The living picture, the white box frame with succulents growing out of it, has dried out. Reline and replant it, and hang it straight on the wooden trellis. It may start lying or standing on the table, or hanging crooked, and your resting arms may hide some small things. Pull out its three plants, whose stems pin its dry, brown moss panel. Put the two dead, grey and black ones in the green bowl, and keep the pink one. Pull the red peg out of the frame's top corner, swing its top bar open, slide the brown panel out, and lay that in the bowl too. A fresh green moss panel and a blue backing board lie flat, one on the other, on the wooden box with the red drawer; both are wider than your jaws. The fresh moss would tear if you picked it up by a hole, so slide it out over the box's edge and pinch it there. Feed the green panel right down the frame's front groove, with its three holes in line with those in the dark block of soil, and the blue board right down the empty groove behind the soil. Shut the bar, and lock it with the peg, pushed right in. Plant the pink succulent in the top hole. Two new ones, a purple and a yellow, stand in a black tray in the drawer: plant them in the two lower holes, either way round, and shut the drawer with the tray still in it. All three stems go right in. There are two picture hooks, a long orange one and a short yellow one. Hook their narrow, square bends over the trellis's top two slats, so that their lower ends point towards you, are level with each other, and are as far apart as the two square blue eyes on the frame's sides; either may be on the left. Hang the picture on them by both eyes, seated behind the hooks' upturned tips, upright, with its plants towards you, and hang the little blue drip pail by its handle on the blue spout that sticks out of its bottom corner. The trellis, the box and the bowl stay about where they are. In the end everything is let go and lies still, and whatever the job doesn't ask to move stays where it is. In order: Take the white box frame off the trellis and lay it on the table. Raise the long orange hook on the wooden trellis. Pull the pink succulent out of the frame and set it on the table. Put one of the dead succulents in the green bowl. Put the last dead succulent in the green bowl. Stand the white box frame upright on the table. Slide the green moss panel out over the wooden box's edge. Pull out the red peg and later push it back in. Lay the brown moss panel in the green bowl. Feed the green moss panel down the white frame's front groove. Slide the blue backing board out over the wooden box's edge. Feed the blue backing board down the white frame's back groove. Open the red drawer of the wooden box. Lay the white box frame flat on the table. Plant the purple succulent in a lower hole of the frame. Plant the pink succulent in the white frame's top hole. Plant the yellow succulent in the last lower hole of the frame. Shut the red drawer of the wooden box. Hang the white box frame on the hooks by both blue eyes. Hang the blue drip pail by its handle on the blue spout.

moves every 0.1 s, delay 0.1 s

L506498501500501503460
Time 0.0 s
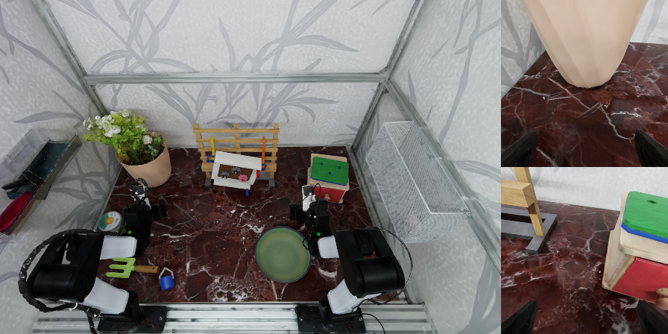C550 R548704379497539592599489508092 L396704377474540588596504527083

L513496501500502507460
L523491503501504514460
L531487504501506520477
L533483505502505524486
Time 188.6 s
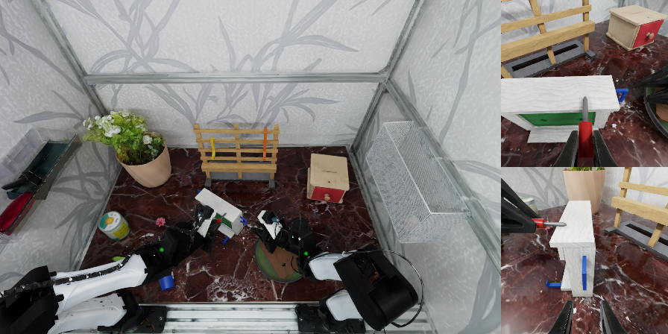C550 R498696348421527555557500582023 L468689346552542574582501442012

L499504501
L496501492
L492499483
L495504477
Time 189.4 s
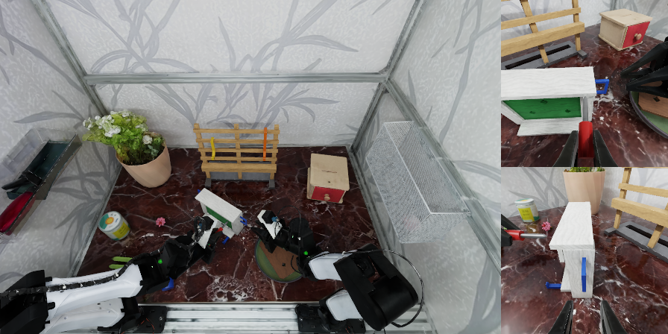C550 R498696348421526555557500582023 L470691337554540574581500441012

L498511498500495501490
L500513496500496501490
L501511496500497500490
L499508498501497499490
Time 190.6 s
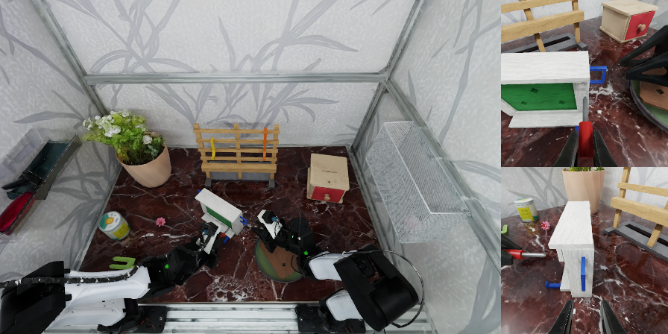C550 R498696348421527555557500582023 L471696336552541575582501443012

L499498503
L500498502
hold
hold
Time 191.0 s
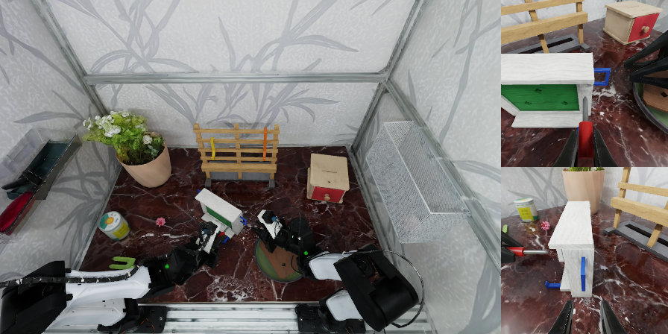C550 R498696348421527555557500582023 L471696337550541576583501445012

hold
hold
R494502502 L504499502501501499490
R488505504 L506499504
R484507507 L507499505501502499490
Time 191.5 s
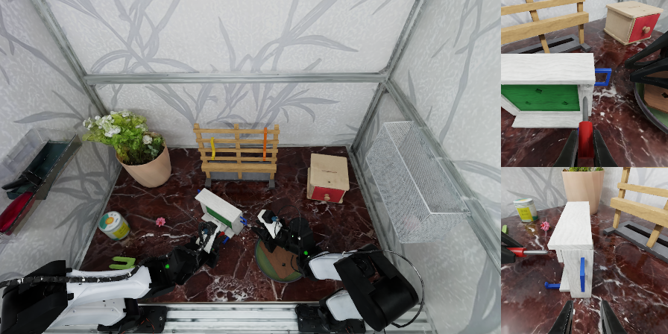C550 R498696349421527555557500582023 L471696338550541576583501445012

R483509507 L506497505501502498490
R486506508 L506495504501503498490
R490502506 L505496504501503499490
R492501505 L504497503
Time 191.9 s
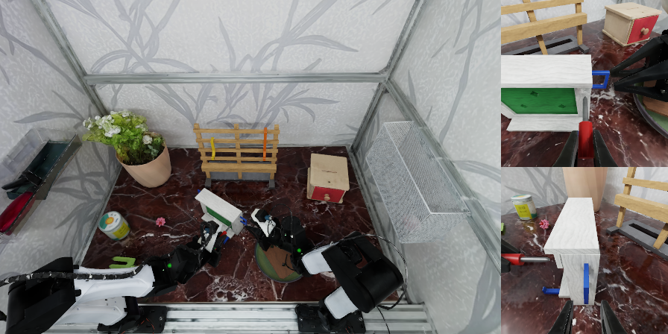C550 R493699351421528555557499582023 L473696338551540576583500444012

R492502504 L503498501
R491504504 L502499501
R492505503
R493504503
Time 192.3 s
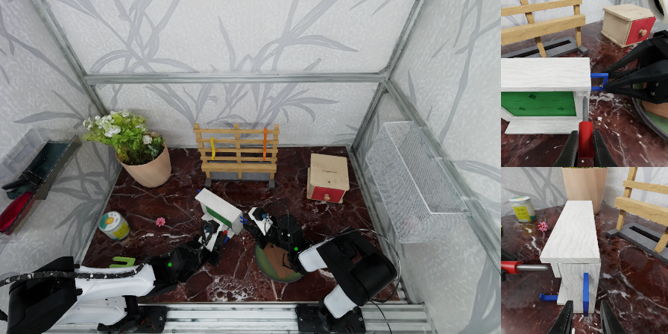C550 R491699353421527555557499582023 L473696339552539576582500443012

R493505503
R494505502
R496505500
R498504499
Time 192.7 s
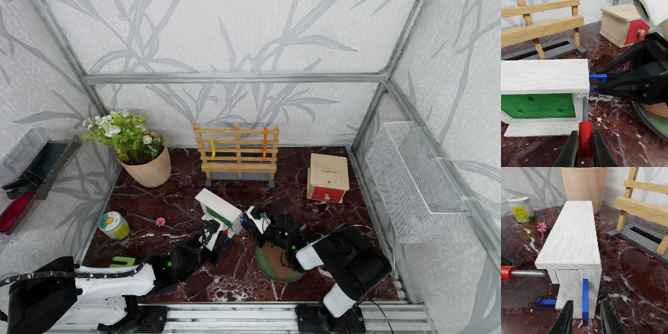C550 R490699354421527555557499582023 L473696339553539575582500442012

R498503499
R498503499
R498504499
R498504499
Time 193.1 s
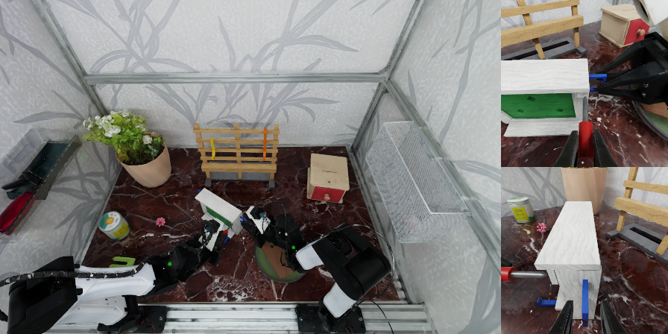C550 R490699354421527555557499582023 L473696339553539575582500442012

R499503499
hold
hold
hold
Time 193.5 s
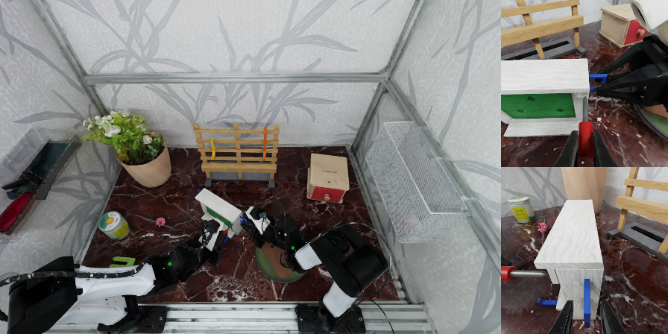C550 R489699354421526555557500582023 L473696339553539575582500442012

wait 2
L499499501
L498499502499499501490
L498499502
hold
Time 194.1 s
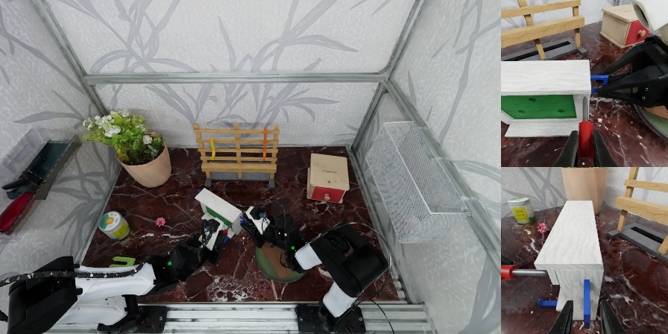C550 R489699354421526555557500582023 L474695340553539576582500443012

L498503499
L497504498
L498504498
L498503498
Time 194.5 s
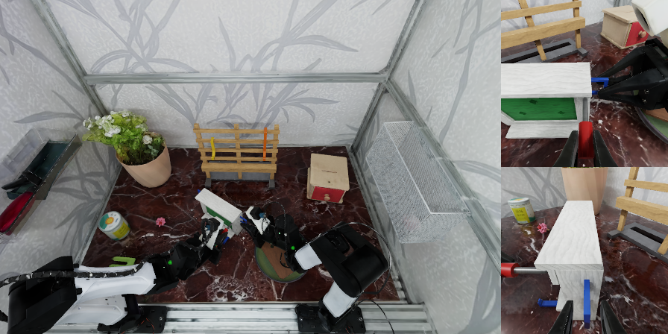C550 R489699354421526555557500582023 L473695340552540575582500443012

L499501499
hold
hold
hold
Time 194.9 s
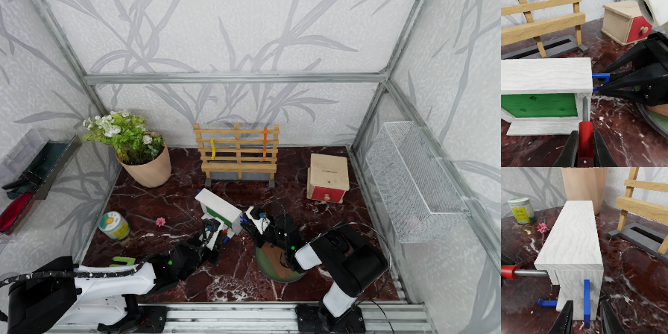C550 R489699354421526555557500582023 L473696339552541575582501443012

hold
hold
hold
hold
R500501499500500499477
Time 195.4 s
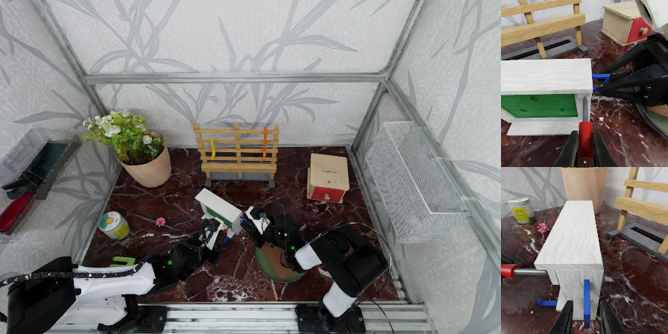C550 R489699354421526555557500582023 L473696339552541575582501443012

R500501499500500499477
R500501499500500499491
hold
hold
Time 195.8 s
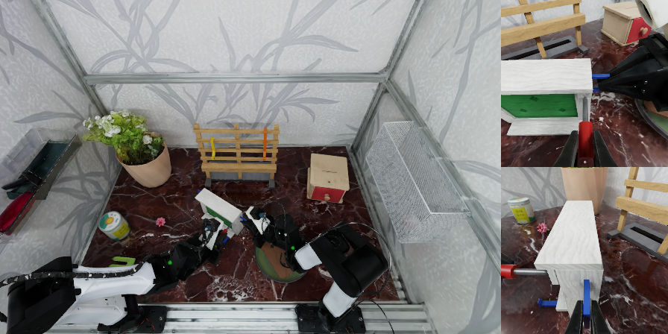C550 R489699354421526555557500582005 L473696339552541575582501443012

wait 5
R499501498500499499496
R497501496500498499496
R495501494500497500496
R493501492500496500496
R492501492500496500496
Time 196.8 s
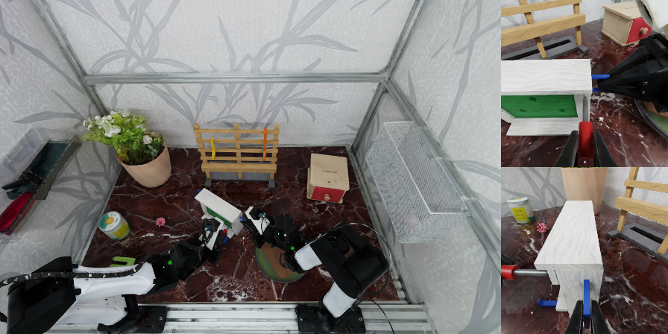C550 R489699353421526556557499582005 L473696339552541575582501443012

R491501490500495500496
R492501491500495500496
R493501491500495500496
R494501492500495500496
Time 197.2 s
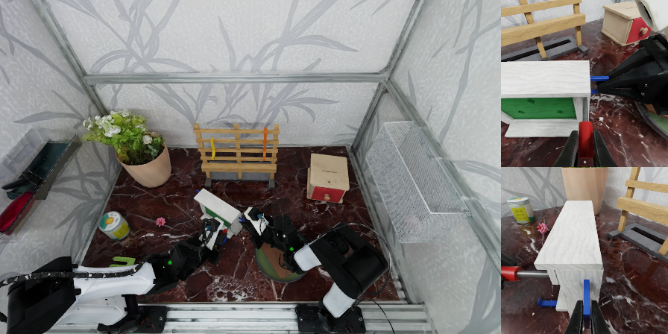C550 R488699353421526556558499582005 L473696339552541575582501443012

R494502492500495500496
R494501492500495500496
R494502492500495500496
R494501492500495500496
R495501493500495500496
R495501493500495500496
R495501493500495500496
R495501493500495500496
R495501493500496500496
R497502495499497500496
R502501502
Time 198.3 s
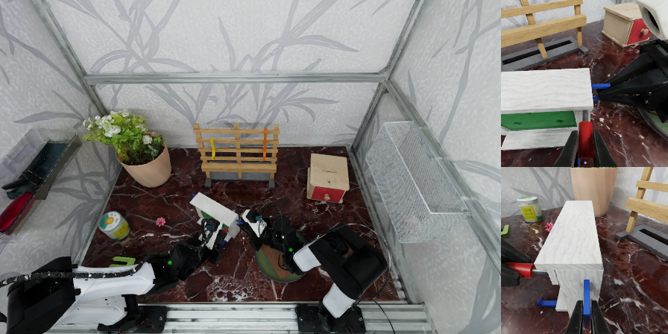C550 R485699349417526549551499586005 L473695340552540575582501443012

R506501508500504500496
R506501509500504500496
R506501508500504500496
R506500508500504500496
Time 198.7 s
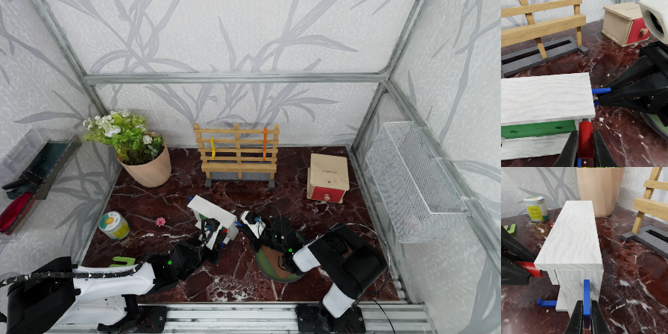C550 R485699349417526549550499586005 L473695340552541575582501443012

R505500507500504499496
R504500506500504499496
R504500506500504499496 L503500505
R504500506500504499496 L506500510
R504500505500503500496 L509500516
R503500505500503500496 L510500519
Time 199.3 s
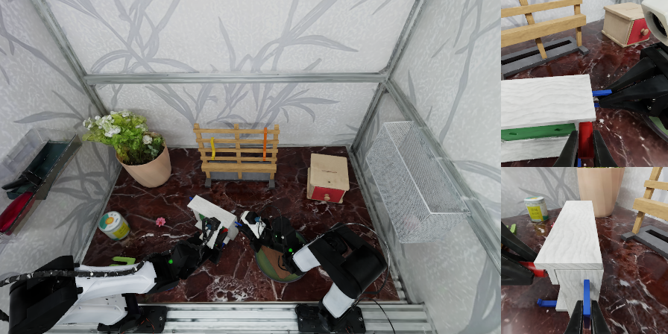C550 R485699350417526550552500586005 L474695342552541575583500444012

R506500507500504499496 L511500520
R509501509500504499496 L511500521
R510501509500504499496 L511500521
R509501507 L509500519
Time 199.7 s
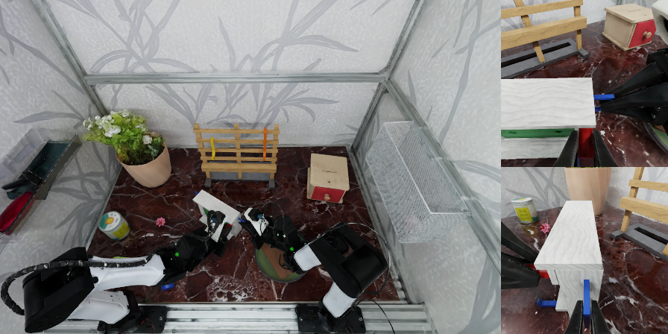C550 R489699354421526555557500582005 L478695347552541575582499443012

R506501504500501499496 L507501516
R504501502500500499496 L504501513
R504501502500500499496 L502501512
R504501502500500499496 L502501512
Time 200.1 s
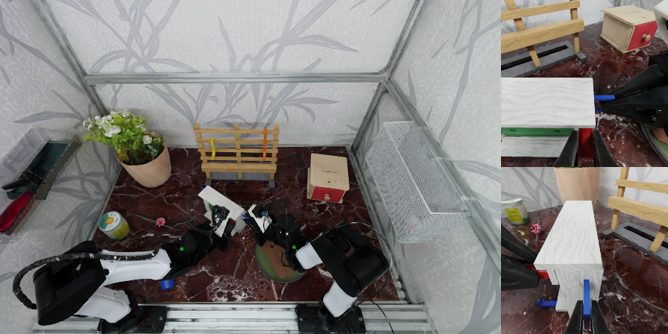C550 R491699356423526558560500580005 L480695349554541574581499442012

R503501502 L501501512
R504501502500501499496 L499501510
R504501502 L498501508
R503501501 L497501508
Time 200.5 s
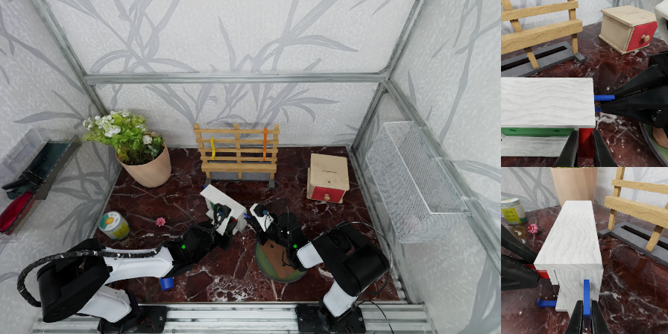C550 R493699357423526559561499580005 L481695350554541573581499441012

R503500501 L497501508
R502500501 L496501508501497501490
L496501507501497501490
L495501506501497501490
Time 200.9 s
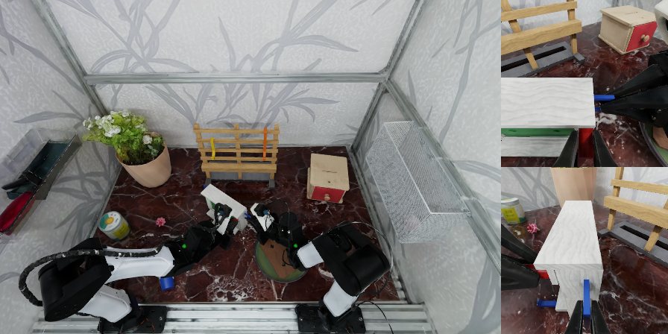C550 R493699357424526559561499579005 L482695351555541573580499441012

L495501505500497501490
L495501505500497501490
L495501504
L495501504
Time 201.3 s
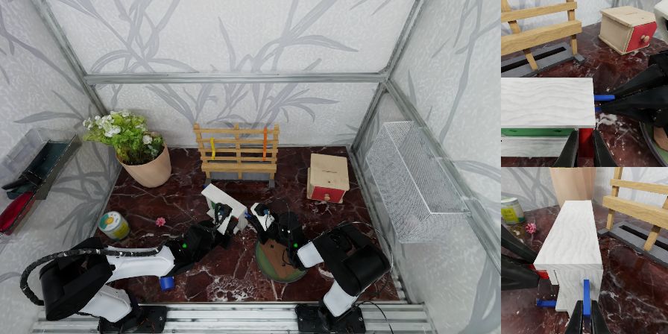C550 R493699358424527559561499579005 L482695351555541573580499441012

L495501504
L495501503
R500501498 L495501503
L495501503
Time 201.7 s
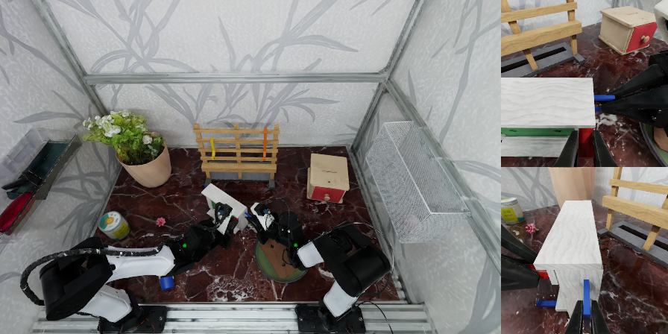C550 R493699358424527559561499579005 L482695351555541573580499441012

L495501503
L495501503
L495501503
L495501502
L495501502
L495501502
L495501502500498501519
L495501502500498501519
L496501502500498501516
L502501497
L502501497
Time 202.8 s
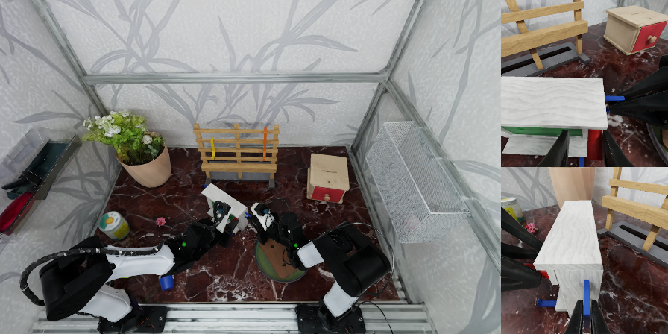C550 R494699358424527559561499579005 L480695353552541575582500443030

L502501497
R500501500500500500540 L502500497
R500501499500500500540 L501501497
R498497502501500502527 L503501497
R495486508504501504500 L506501494499504499500
R495484509504501505500 L507501494499505499500
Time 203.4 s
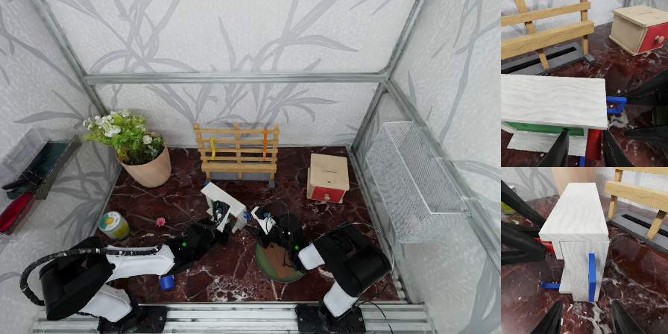C550 R495704355425532558561499579043 L479695354549541577584501446030

R495485509504501505500 L507501494499505499500
R496486508504501504500 L507501494499504499500
R498491505502501503500 L504499489499505499500
R499497502 L502497485499505499500
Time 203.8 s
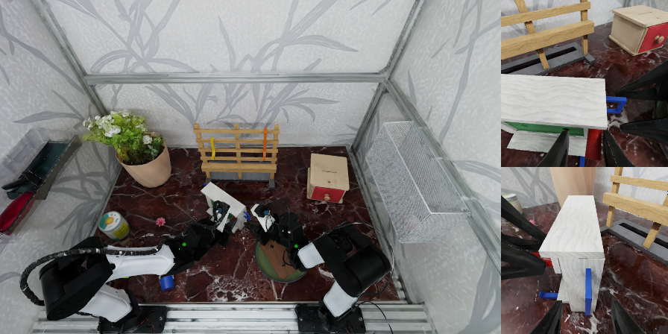C550 R494699357424527559561498579043 L479695354549541577584501446030

R505499497 L496494480499504499500
R510499493 L492492475499504499500
R517497487 L491496476498503500500
R522494481 L491500481498502501500
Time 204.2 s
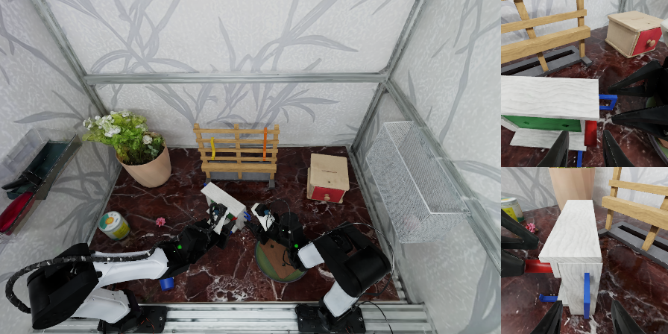C550 R495699357425526560562499578043 L477691349552538576583500444030

R520495481 L491506487500502504500
R515500482498498499500 L490510491502503507500
R515508488495500497500 L488511493508506511500
R518513493492503496500 L486509494513509514500
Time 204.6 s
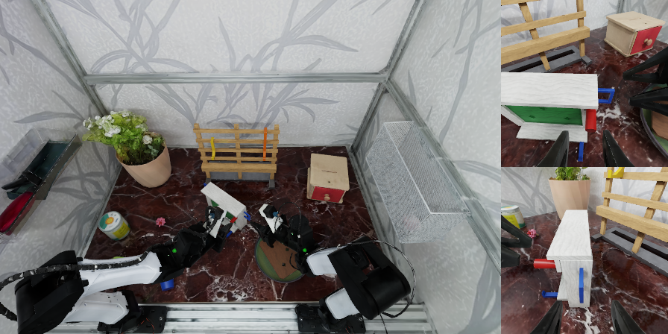C550 R501694354426524562564499577043 L474693347551540576581507442030

R529512501489508494500 L486505495517511516500
R538513505486513493500 L487498498520513515500
R530513503488510494500 L495493498516511510500
R531514505486511494500 L496493498516511510500
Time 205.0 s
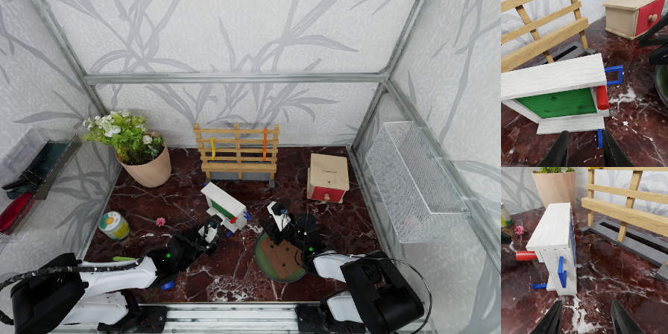C550 R510694357433529569572501569043 L468695347550538578575526439030

R534516507484513494500 L497493497517512511500
R530512506487512495500 L497495497514510509500
R532509507487513495500 L496495497515510510500
R535512507485514495500 L497494497517511511500
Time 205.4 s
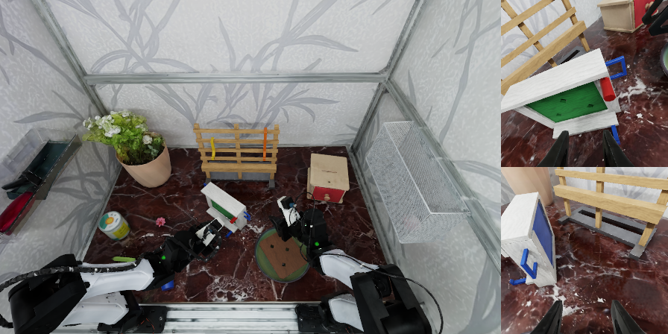C550 R520697361445540573581506558043 L466695348552533579565544439030

R531510506487512495500 L497495497515510508500
R533509506487513495500 L497495497516510510500
R535510505485514495500 L498495498517510511500
R530508504488512496500 L499496498514509509500
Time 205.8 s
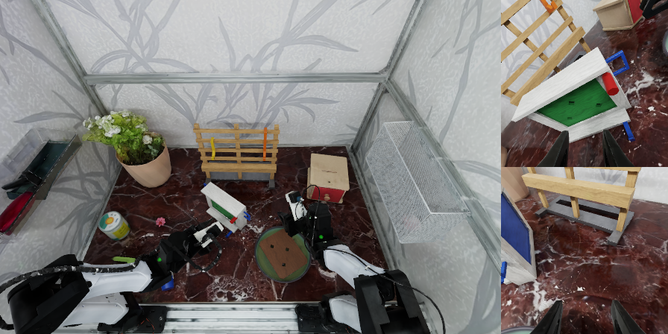C550 R529698364455549575588508547043 L464694348553528580557557442030

R534507505487514496500 L499498499515509511500
R536510505485515495500 L499497500517510513500
R531510503487512496500 L500499499514508511500
R533511504486513496500 L500498499515509512500
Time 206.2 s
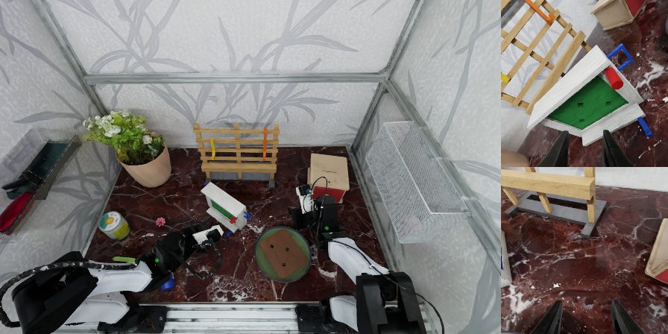C550 R541697369470557577595508531043 L462694350554524581545573448030

R535514503484514496500 L501496500517509513500
R529513501486512496500 L500497499514508510500
R533510503486514496500 L501497500515508511500
R536511502484515496500 L501495501517508512500
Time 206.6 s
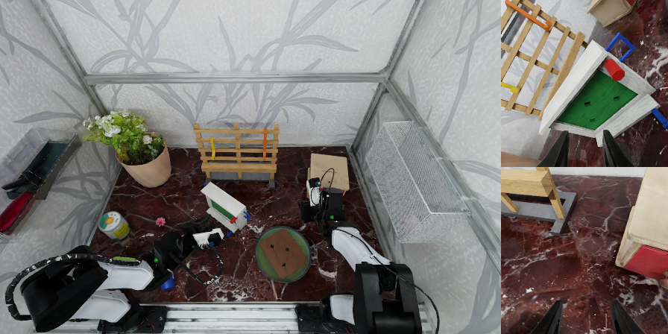C550 R549698372480564574598507520043 L461694352555520581535582455030

R531511501486513497500 L501496500514507510500
R531510501486513496500 L501496500515507511500
R528511498486513497500 L502494500516507511500
R528511499486512497500 L502496500515507511500
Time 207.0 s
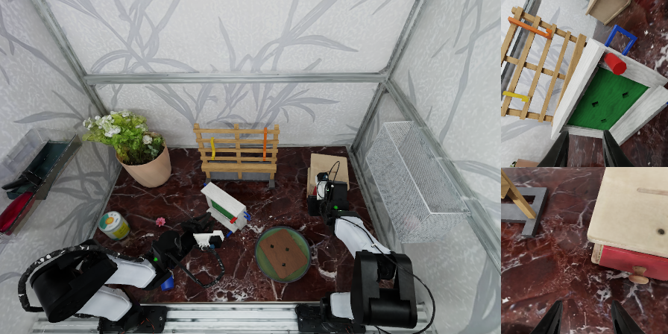C550 R558699376492572569600505505043 L460693355555516582524591466030

R527509498488512497500 L502495500515507511500
R523509496488510497500 L502493500515507510500
R519509495489508498500 L502494501514506510500
R515508494491506498500 L503495499511506508500
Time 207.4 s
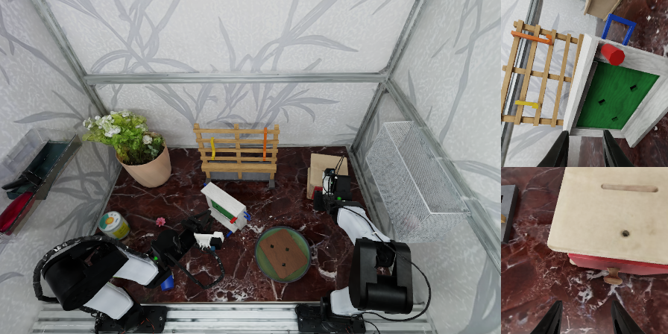C550 R566700379502577564600503494043 L459693357556513582512597477030

R512507493492505499500 L504494499511506507500
R511507493492505499500 L504493499510506506500
R511506494492505499500 L504494500510505506500
R509505494493504499500 L505494499509505505500
